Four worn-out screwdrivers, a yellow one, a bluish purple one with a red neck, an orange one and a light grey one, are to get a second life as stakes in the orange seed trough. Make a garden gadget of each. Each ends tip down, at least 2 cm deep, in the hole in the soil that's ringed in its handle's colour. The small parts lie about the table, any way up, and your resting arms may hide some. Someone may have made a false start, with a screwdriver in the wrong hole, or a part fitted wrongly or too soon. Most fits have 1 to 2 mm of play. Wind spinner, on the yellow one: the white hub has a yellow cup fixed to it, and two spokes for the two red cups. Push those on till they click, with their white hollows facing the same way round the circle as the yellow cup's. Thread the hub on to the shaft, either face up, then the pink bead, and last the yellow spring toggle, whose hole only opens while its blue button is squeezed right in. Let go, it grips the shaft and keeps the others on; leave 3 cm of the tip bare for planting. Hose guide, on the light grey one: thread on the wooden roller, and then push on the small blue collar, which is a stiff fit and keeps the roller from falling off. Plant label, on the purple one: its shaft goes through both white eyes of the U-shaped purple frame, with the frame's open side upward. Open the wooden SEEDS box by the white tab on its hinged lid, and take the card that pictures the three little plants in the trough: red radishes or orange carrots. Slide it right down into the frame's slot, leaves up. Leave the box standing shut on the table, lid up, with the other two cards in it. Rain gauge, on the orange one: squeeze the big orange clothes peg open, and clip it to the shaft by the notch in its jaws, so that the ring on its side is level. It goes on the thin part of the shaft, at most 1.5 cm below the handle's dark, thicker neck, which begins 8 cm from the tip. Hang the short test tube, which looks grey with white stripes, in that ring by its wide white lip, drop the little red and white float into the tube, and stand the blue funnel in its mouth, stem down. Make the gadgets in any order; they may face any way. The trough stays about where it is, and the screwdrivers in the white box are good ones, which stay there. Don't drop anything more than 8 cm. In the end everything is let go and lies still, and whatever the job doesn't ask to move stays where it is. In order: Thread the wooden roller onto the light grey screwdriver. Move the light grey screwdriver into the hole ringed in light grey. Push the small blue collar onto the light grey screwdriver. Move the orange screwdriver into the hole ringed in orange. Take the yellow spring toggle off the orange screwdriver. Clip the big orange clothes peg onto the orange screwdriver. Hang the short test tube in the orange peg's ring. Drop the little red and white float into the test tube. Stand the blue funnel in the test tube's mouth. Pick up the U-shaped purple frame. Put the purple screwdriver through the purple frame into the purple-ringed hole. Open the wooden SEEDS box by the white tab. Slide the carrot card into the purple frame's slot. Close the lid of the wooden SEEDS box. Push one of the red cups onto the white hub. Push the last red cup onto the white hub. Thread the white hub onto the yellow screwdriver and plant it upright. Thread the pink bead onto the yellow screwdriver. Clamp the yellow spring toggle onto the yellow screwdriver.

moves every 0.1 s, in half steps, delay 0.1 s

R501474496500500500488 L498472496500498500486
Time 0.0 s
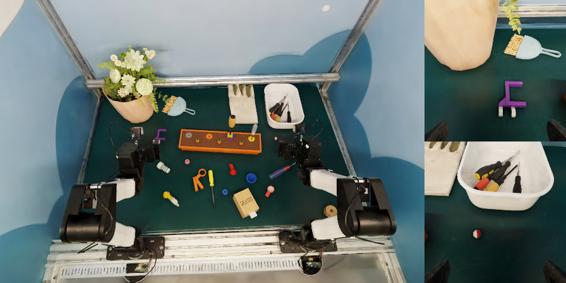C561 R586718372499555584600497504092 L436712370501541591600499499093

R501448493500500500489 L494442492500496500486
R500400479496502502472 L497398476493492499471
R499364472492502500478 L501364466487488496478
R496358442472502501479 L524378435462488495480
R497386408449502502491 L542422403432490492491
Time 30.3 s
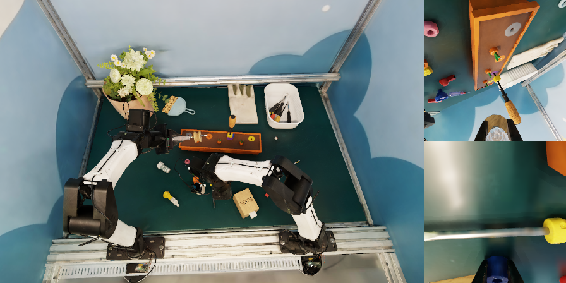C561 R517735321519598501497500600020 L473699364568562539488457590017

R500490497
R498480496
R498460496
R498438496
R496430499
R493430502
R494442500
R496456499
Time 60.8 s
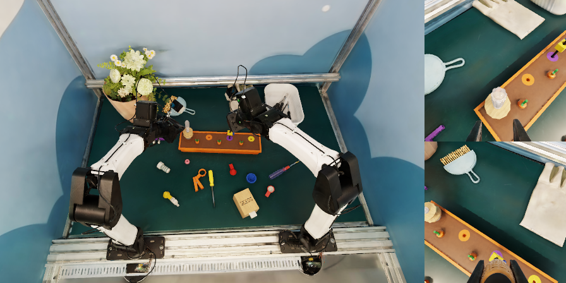C561 R522688382467573560587500548026 L473698379554564554572499431028

R500452494
R501460493
R504476490
R502486491
R502496491
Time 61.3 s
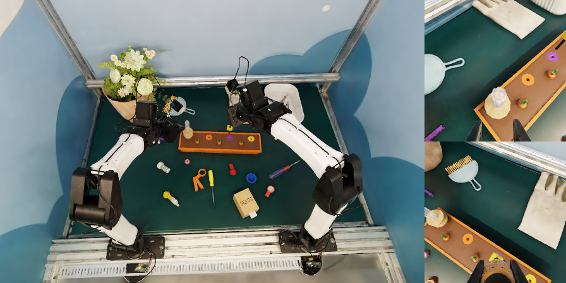C561 R521680383466572561587500548026 L473698379554564554572499431028

R503494494
R501492496
R501492496
R500490497
R500490497
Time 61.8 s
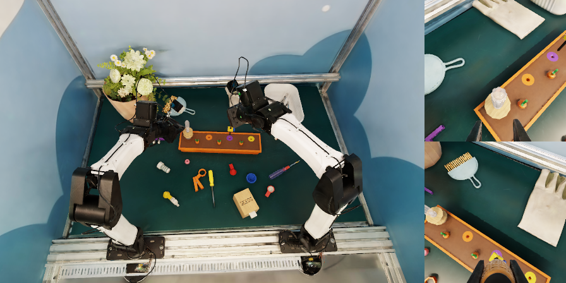C561 R522681382467573560587500548026 L473698379554564554572499431028

R500490497
R500490497
R500490497
R501490499
R501492499
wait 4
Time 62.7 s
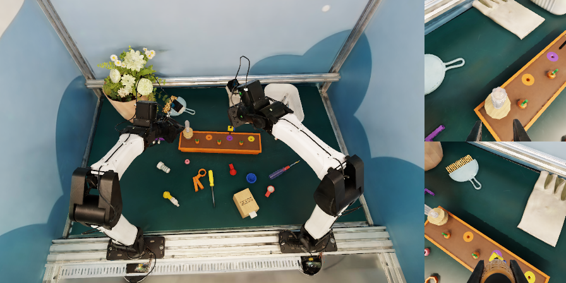C561 R522680382466572561587500548026 L473698379554564554572499431028

hold
R494478495484522521490 L507474490506502503506
R488454486468544544490 L513450482512506508506
R480450477448566563490 L544432445527514511522
R477472466430580574490 L571414413543524512519
R481540458417580571490 L588458388551530509519
R482598457411576565490 L587512390551530506509
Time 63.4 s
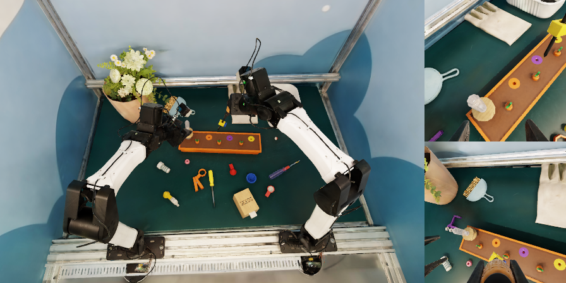C561 R520664380460570560591536519026 L481690370556560557565510425054

R485642462422562548490 L563562425537520504505
R489658471435550536490 L543572461531512501500
R489624485459534525490 L531530504528504496500
R486584498480522519490 L528508526524502495500
R483540509495512514490 L521490524518500495500
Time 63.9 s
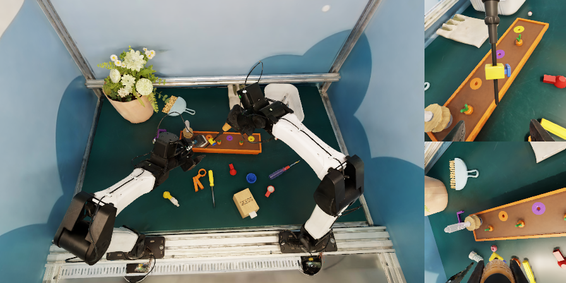C561 R520685372460581543578555469026 L492703355562553557554524419060

R486522512499506510490 L513486515514500496500
R490514508500502506490 L506484508511500497500
R494516503 L504488504507500498500
R497520500 L501492501
R499522499 L503494500
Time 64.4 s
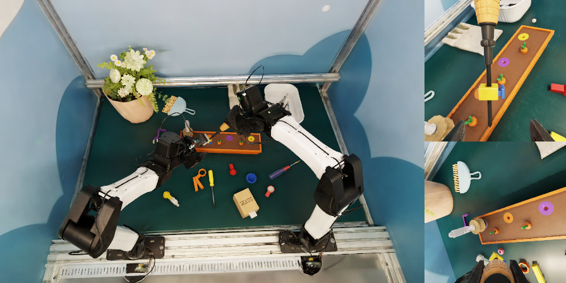C561 R518687374457578545573560466026 L494702358563549560555527421060

R499520499 L503496500
R499516499 L501496499
R499510499
R499510499
R500510500
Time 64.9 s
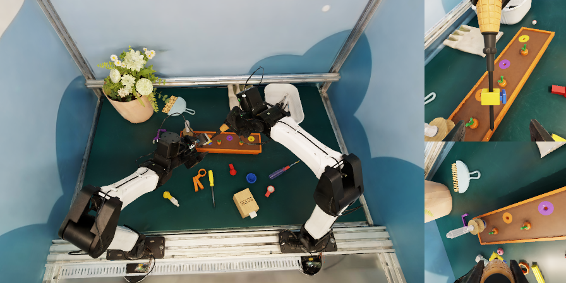C561 R518688374457578544573560466026 L495702358563548561554528421060

R500508500
R499506499
R500508500
R500506500
R500506500
R500506500
R500506500
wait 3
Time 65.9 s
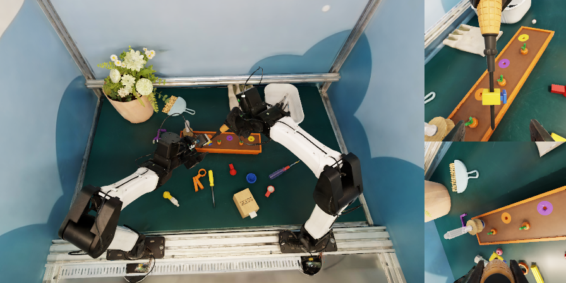C561 R518689374457579544573559466026 L495702358563548561554528421060

hold
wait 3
L508506510
L514510521499498499500
L518512527
L523514531
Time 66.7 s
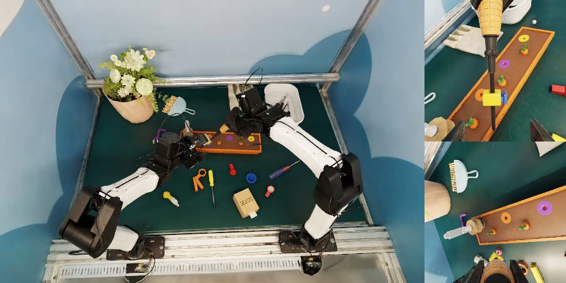C561 R518689374457579544573559466026 L495703358563549561554528421060

L518502527
L514492523
L514494521
L517498523
L520504526
